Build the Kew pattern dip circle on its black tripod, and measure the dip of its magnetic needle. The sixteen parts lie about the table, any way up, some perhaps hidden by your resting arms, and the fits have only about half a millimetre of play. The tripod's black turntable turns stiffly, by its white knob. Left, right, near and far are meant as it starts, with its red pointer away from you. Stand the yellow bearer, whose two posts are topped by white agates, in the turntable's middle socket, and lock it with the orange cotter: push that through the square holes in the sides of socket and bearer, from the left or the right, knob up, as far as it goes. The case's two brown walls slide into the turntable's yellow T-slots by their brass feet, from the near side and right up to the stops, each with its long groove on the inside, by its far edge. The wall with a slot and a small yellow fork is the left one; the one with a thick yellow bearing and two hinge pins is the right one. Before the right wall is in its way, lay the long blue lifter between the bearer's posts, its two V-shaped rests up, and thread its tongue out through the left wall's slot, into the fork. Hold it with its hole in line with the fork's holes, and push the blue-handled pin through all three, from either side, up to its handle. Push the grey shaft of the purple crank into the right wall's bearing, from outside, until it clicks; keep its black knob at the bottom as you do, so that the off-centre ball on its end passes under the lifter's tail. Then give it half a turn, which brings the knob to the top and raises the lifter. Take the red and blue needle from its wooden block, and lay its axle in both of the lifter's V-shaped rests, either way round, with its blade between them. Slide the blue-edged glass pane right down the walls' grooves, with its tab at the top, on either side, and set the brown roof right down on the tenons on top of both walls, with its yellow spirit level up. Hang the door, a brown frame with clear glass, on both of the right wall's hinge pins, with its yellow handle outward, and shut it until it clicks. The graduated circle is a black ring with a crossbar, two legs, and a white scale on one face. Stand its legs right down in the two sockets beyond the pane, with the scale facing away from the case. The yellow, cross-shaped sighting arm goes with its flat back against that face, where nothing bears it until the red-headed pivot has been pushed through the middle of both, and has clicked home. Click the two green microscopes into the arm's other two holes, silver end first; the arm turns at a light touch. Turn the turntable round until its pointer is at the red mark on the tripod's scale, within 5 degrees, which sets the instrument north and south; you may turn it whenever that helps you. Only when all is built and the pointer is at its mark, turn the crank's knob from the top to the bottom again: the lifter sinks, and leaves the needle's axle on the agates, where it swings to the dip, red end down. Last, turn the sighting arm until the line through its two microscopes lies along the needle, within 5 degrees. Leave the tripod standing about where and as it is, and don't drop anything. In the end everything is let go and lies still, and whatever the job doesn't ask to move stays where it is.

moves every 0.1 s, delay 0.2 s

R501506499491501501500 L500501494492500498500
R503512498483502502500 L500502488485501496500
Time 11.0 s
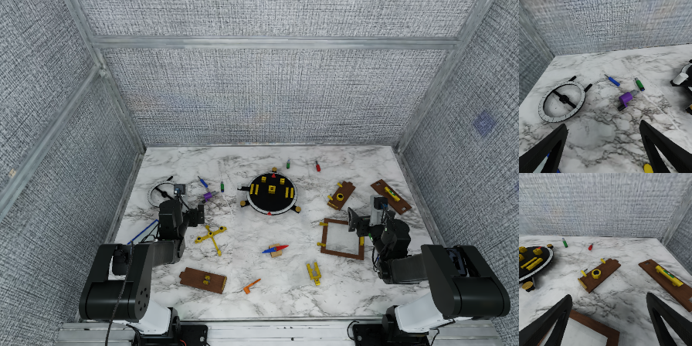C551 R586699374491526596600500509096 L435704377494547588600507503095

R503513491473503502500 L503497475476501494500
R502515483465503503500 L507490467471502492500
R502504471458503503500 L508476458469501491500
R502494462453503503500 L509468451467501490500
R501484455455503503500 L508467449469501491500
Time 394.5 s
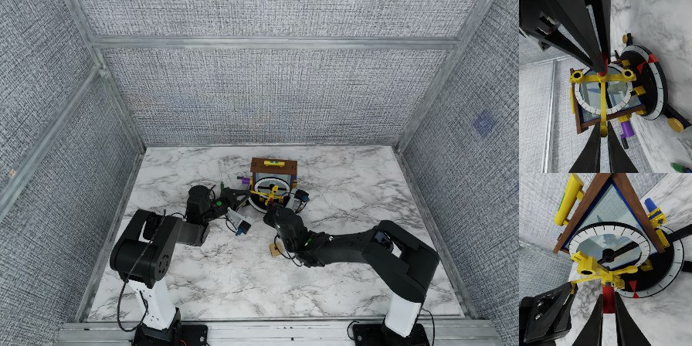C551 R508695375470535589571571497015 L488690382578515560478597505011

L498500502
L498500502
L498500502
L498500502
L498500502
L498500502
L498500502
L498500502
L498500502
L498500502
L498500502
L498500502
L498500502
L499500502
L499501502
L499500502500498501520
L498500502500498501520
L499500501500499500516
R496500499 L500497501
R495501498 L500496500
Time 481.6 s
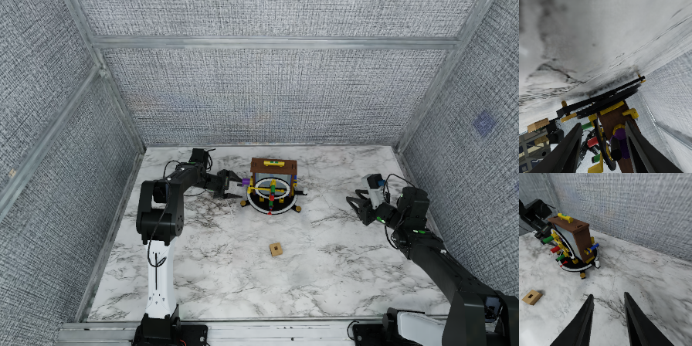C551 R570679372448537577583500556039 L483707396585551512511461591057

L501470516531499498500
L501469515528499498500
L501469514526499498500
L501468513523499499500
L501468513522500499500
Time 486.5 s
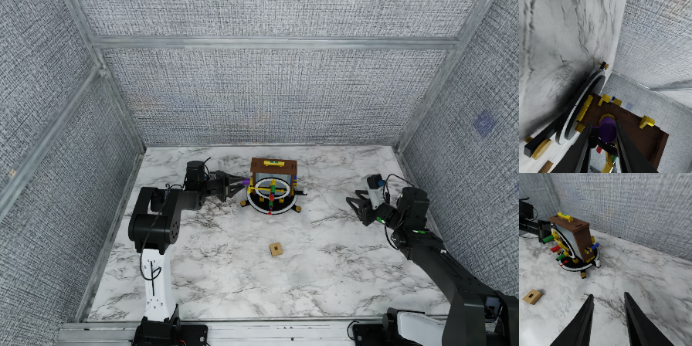C551 R570679372448537577583500556039 L484702399587529540506413549032

L499489504527500498500
L499489504527500498500
L499493502526500498500
L499498500524500498500
L499493504523499498500
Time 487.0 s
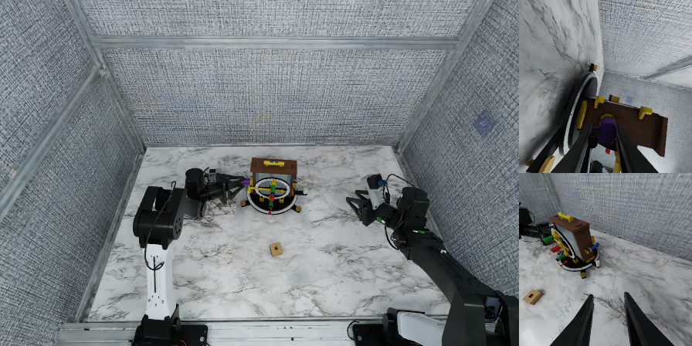C551 R570679372448537577583500556039 L484702400588515545504403525032

L500488508521499498500
L500494505514499499500
L499499502509499499500
L499499501505499500500
hold
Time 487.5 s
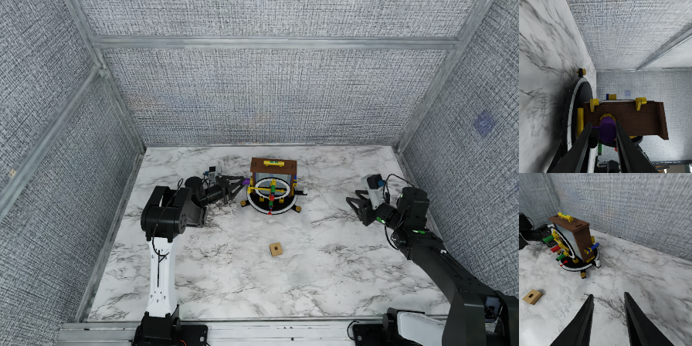C551 R570679372448537577583500556039 L484703400588502547502400501032

L500500501501499500525
L500500502501499500525
L500500501501500500516
hold
L500498501
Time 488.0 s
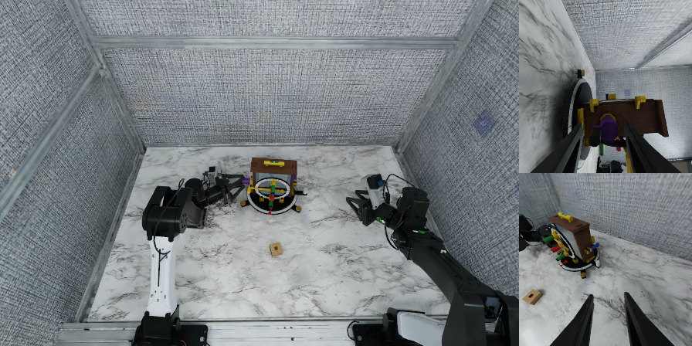C551 R570679372448537577583500556039 L484703400588501548502400499055

L500497501
L495495497
L491492492
L486493489
L483491486
L484486487503501500500
L485482487505502500500
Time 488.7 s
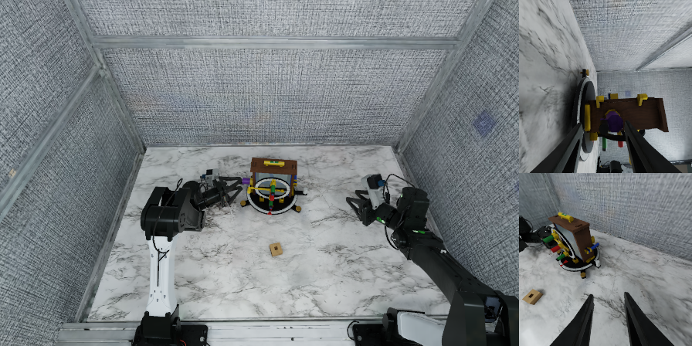C551 R570679372448537577583500556039 L480706398587502549502400502056

L489482491505502500500
L492484495505503500500
L496484496504503500500
L499485497504503500500
L501486497503502500500
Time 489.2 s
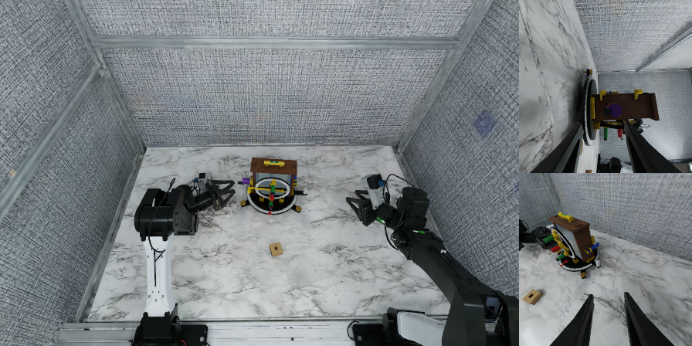C551 R570679372448537577583500556039 L475706396587502550502400501056

L502486498503502500500
L501486498503502500500
L501486498503502500500
L501486498503501500500
L501488499
L500494499
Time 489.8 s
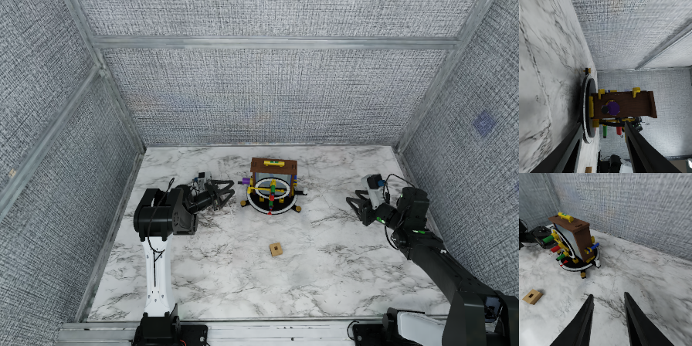C551 R570679372448537577583500556039 L475704395588501548502400499056

hold
L500504499
L500504499
L500503500
L500503500
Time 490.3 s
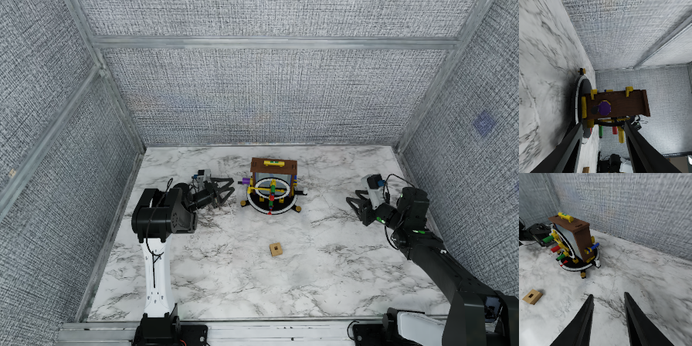C551 R570679372448537577583500556039 L475702395588500548502400497056

L500502500
L500502500
L500502500
L500502501
L500502501
L500502500
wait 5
L504501500503499503500
L508501499507498507500
L508497498515497512478
L507491498521496515478
L507480497532496522488
L506473497540495527500
L506472495546495532500
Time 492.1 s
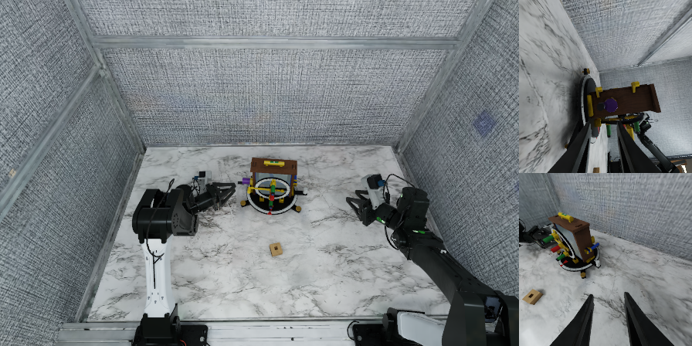C551 R570679372448537577583500556039 L476704394586504550511401488035

L506475493548494534500
L506480492548494536500
L506484492548494538500
L505484492548495539500
L504484492548495540500
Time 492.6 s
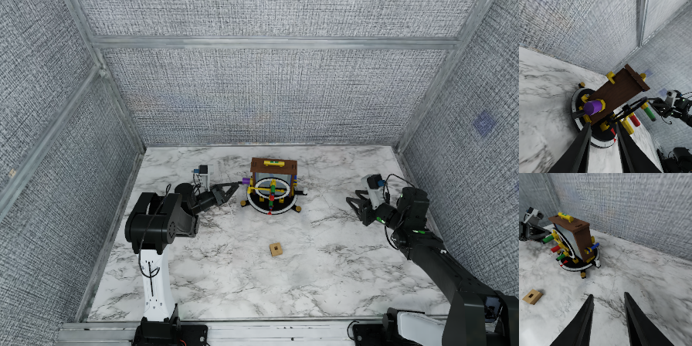C551 R570679372448537577583500556039 L478697391581507558548435441035

L504486491547496541500
L504488490546496542500
L504490490545497543500
L503491490544497544500
L502493490543498545500
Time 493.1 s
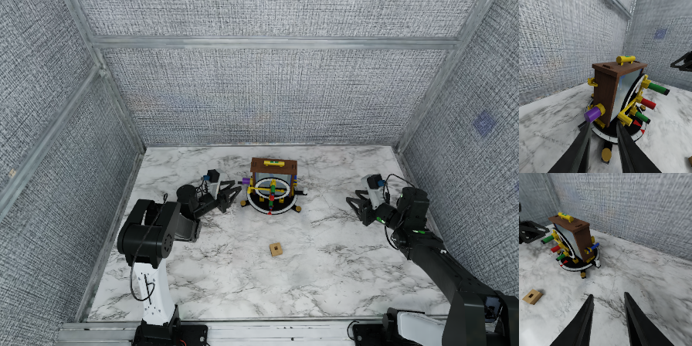C551 R570679372448537577583500556039 L479693388575509566566494425035

L502495489542498545500
L502497488541499546500
L502499488540499546500
L501499488539500547500
L500500487539500547500
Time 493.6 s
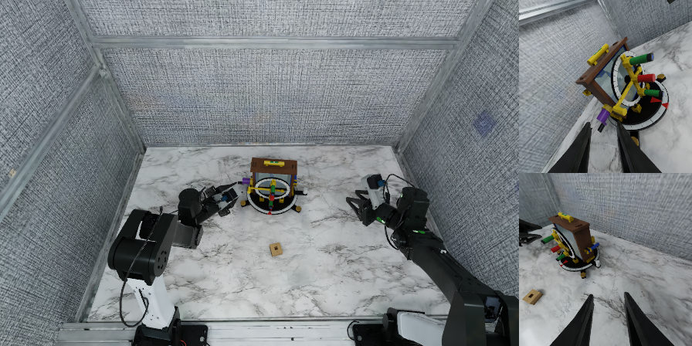C551 R570679372448537577583500556039 L479690384569512572551562441035

L500501488536501544500
L500502488532501542500
L500499491529501536500
L501495492528501531500
L501496494523501526500
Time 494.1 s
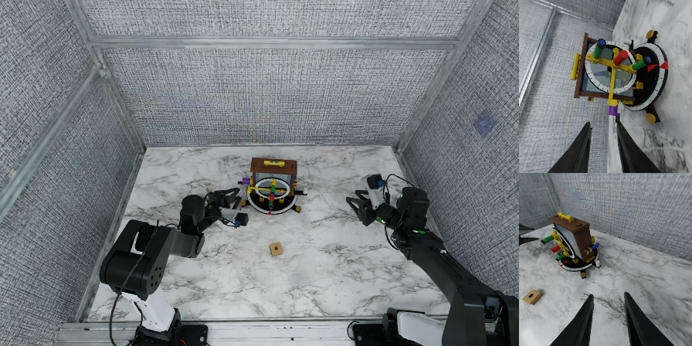C551 R570679372448537577583500556039 L479689379563514577503598479035

L501498494520501522500
L504497503517500516500
L507496510514500512500
L510500514510500507500
L511504515505500503500
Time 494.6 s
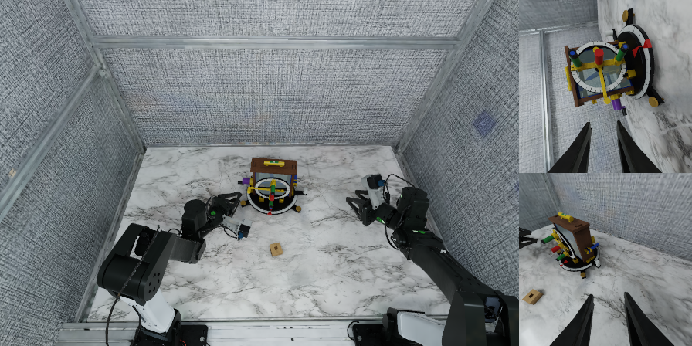C551 R570679372448537577583500556039 L479690378560514578479598498035

L508503510503500501500
L504502505502501500500
L503497503
L503497503
L504497502
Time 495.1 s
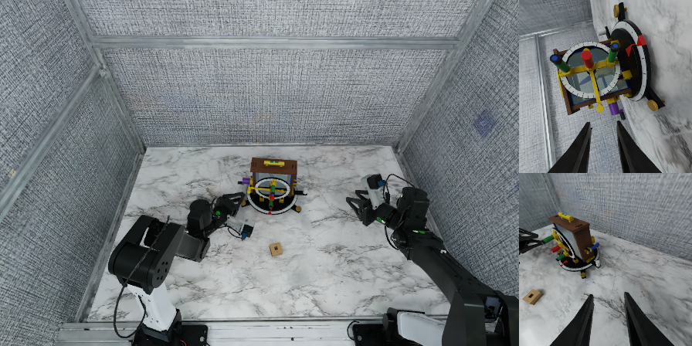C551 R570679372448537577583500556039 L481693380560515579475597500035

L503497502
L503497502
L503498502
L503498502
L502497502
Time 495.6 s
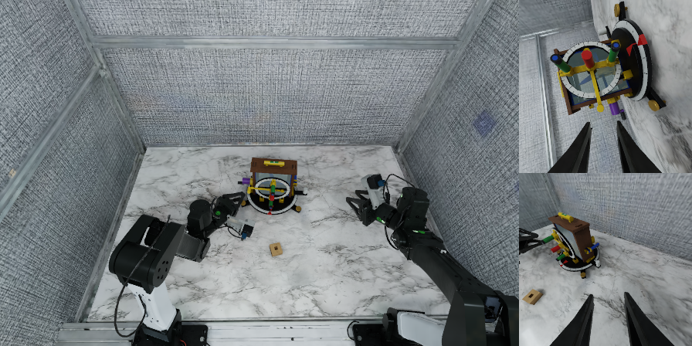C551 R570679372448537577583500556039 L481693380560515579475597501035

L502496502
L502496501
L501498500
hold
hold
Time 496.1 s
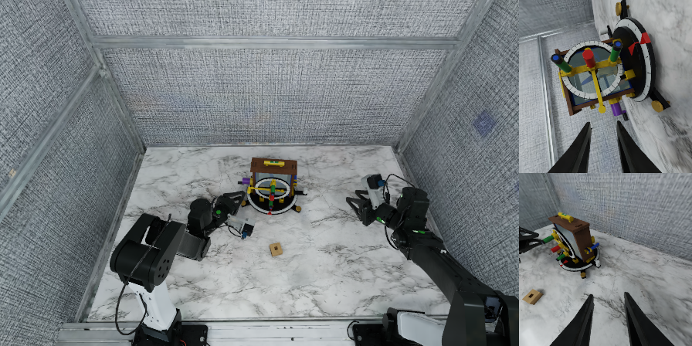C551 R570679372448537577583500556039 L482692381560514579475597503035

L504500504
L508499508501500499500
L510500510
L510503511500499498500
L508504510
L507503511500498498500
L504503509499497498500
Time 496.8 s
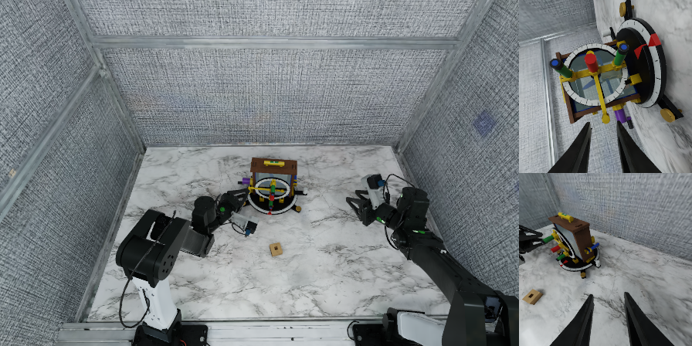C551 R570679372448537577583500556039 L485692383562512577475597505035

L502503507499497498500
L500502505498497498500
L500502504498498498500
L500501504498498499500
L500502503498498499500
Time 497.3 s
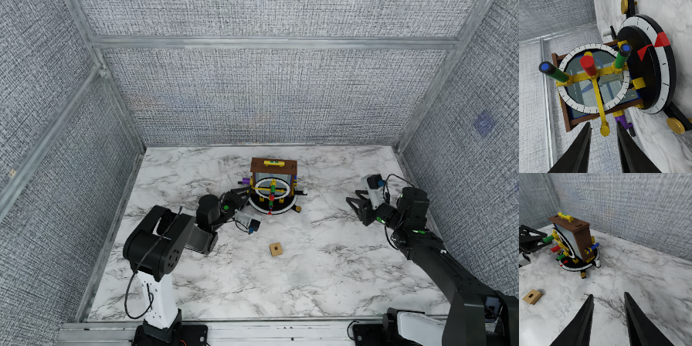C551 R570679372448537577583500556039 L488693386562511578476597506035

L500504502498498499500
L499505502497498499500
L499505502497498499480
L498504502498498499480
L499504502498498499489
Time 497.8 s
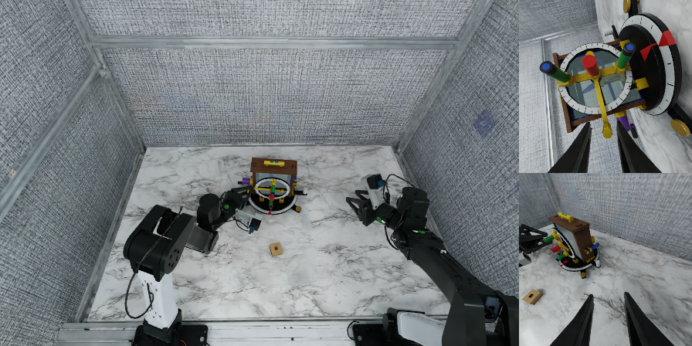C551 R570679372448537577583500556039 L488693386562510577476597506030

L499503501
hold
hold
L499505498
L499509496
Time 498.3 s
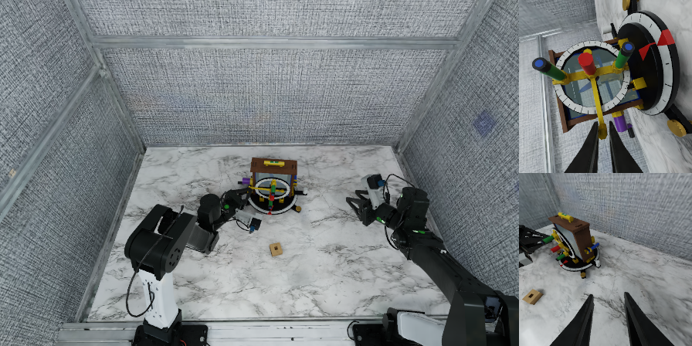C551 R570679372448537577583500556039 L488694387561511578477597504015

L500512496
L500512495
L500511495
L500510495
L499511495
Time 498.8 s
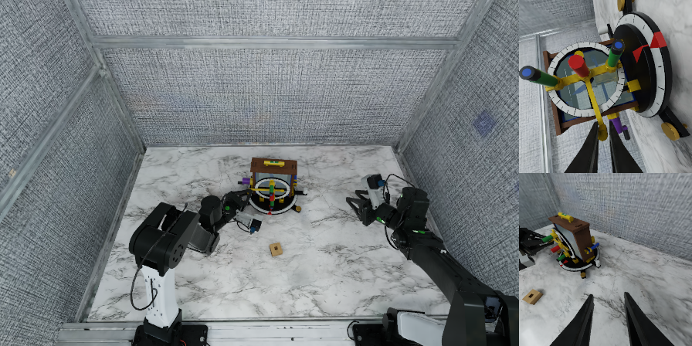C551 R570679372448537577583500556039 L488696387561511579477597503015

L499511495
L499510495
L499508495
L500505497
L501502499
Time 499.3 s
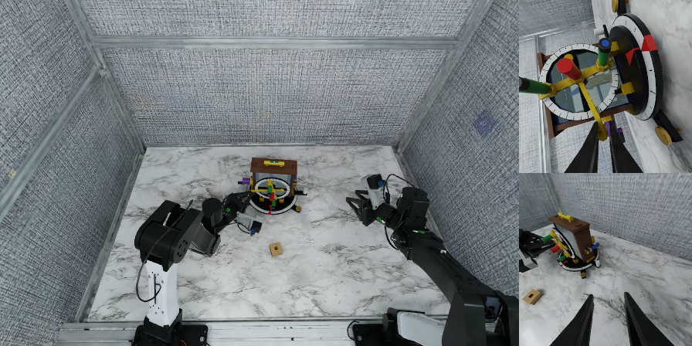C551 R570679372448537577583500556039 L488699387561511579477597504015

L501502499
L501503499
L501503499
L501504499
L501502499
hold
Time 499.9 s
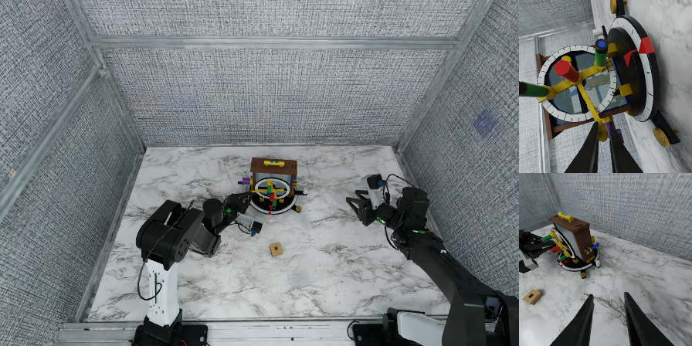C551 R570679372448537577583500556039 L488700387561511579477597504015

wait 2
L500501500
hold
L500501500
L501501500
L501500500501500500523
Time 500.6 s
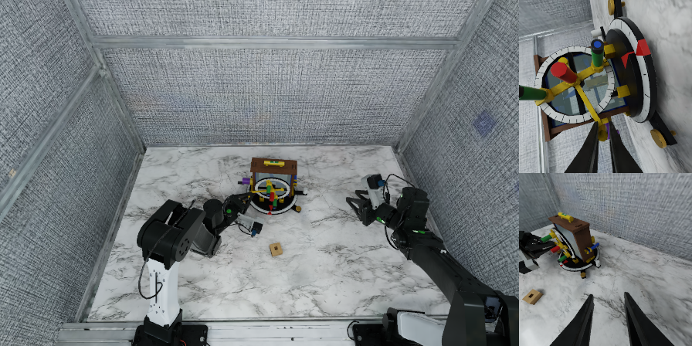C551 R570679372448537577583500556039 L489701387561512579477597503015

L501500500501500500523
L500500500500500500513
hold
hold
hold
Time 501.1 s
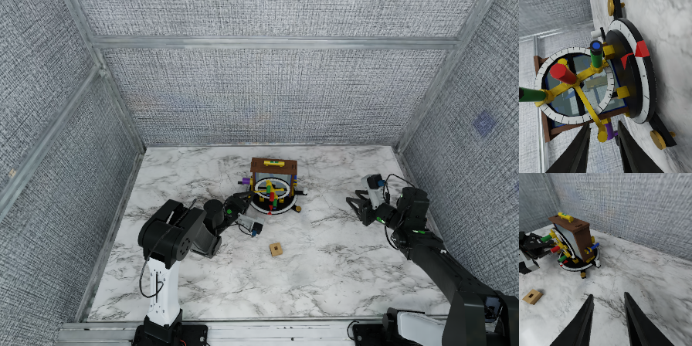C551 R570679372448537577583500556039 L489701387561511578477597504037

L494497496
L489495491
L487494488501500501500
L487492485
L488487485503501500500
L488486483504502500500
L488487482503502500500
L488488483503502500500
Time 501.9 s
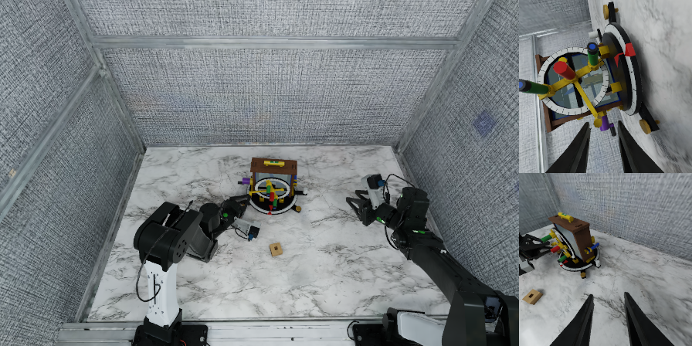C551 R570679372448537577583500556039 L485702383560513579477597501037

L492490487503501500500
L495492491
L498493494
L498493495
L498494495
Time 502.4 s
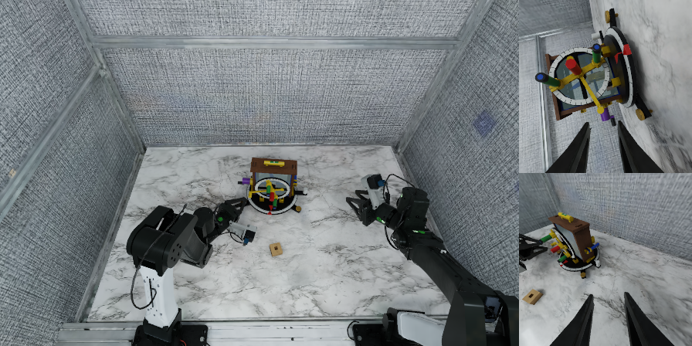C551 R570679372448537577583500556039 L482700379560512579477597502037

L498495495
L498495496
L499495498
L499497499
hold
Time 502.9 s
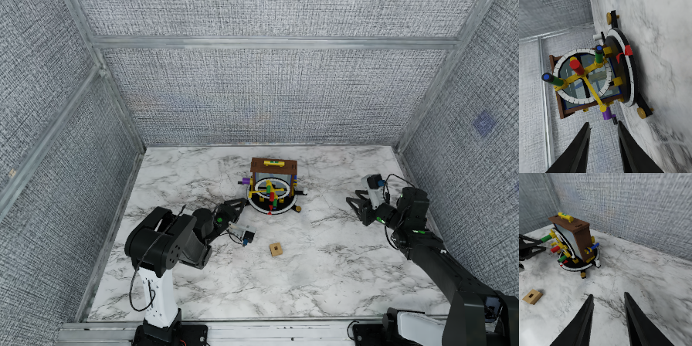C551 R570679372448537577583500556039 L482699378561511579477597504037

hold
hold
hold
L497502496496500501500
L494504492494501502500
L491498489493501502500
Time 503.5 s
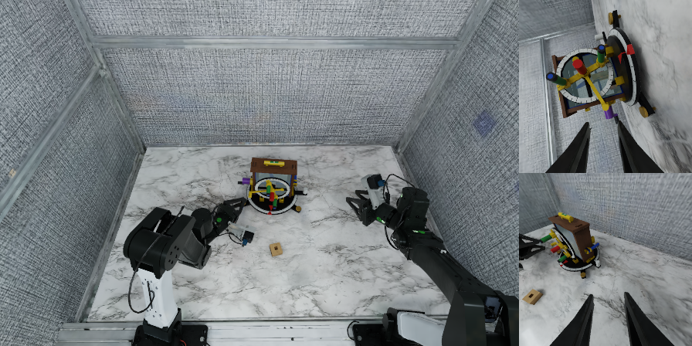C551 R570679372448537577583500556039 L482698378561511578477597505037

L489494488493501502500
L489490488494501501500
L489488488494501501500
L491491490494501501500
L492494492494501501500
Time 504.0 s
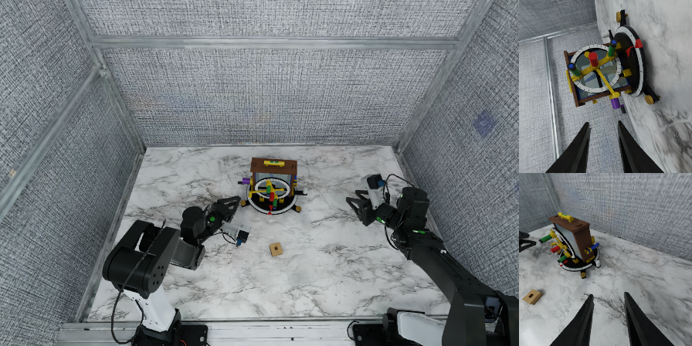C551 R570679372448537577583500556039 L477690375561511579477597505037

L494495494496500501500
L495495496497500501500
L498500497
L499505499497500500500
L500509500496500501500
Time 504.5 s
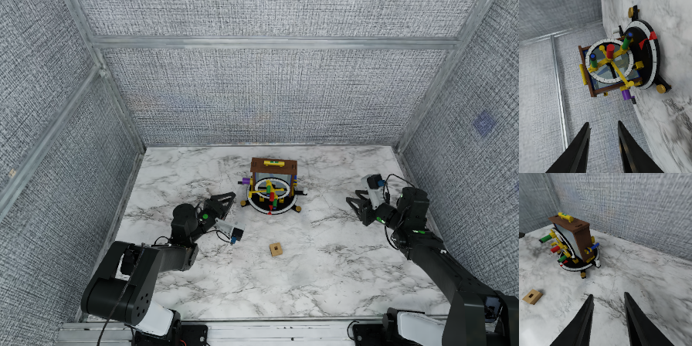C551 R570679372448537577583500556039 L474682372561509579477597507037

L500510500496500501500
L500510500496500501500
L500510500496500500500
L500509500496500500500
L500508500497500500500
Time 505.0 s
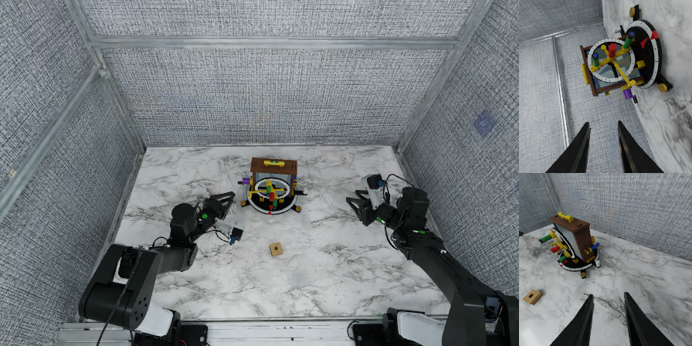C551 R570679372448537577583500556039 L474681372561509579477597507037

L500507500497500500500
L500505500
L500503500
hold
hold
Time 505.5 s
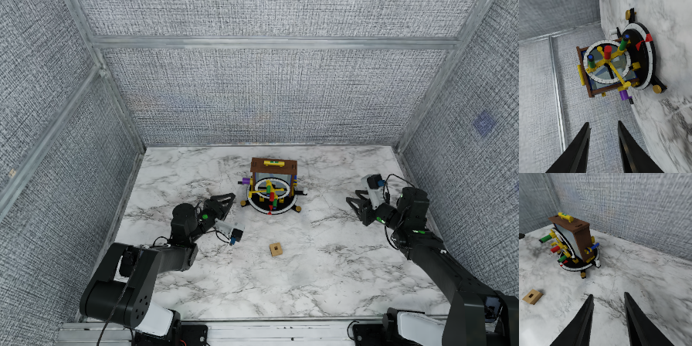C551 R570679372448537577583500556039 L474683372561511579477597504037

hold
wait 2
L507495507502497499500
L514491513504493498500
L521491515505489498500
L526487515508487497500
